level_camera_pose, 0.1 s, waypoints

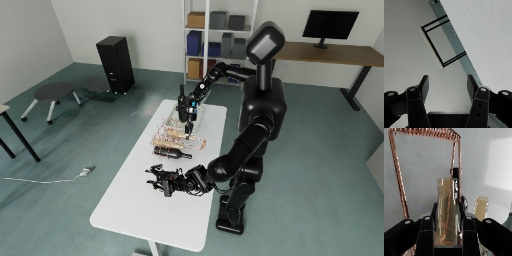R -29 893 971, -15 83 -54, -23 -56 -80, 31. L -235 884 660, -89 30 34, 9 86 -51, 57. Camera 1020, 0 64 77, 100 0 0
R493723493485583446477444420031 L441721415411530534509586449057

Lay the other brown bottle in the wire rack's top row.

R485725494489583445478444420000 L441721415411531534510585449057
